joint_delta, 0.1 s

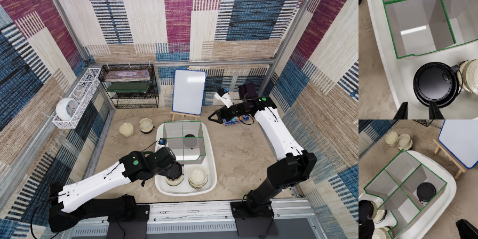R joints 9 93 101 -62 -38 -16, 373 -142 309, 35 69 -64, 68 -65 -33, 92. L joints -63 62 63 -66 -22 -43, 165 123 212, 49 -18 -85, -27 -96 4, 26. Camera -138 43 891, 64 0 -77, -3 -100 -2

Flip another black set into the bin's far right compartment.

R500504502500501501501 L498501464503490491501
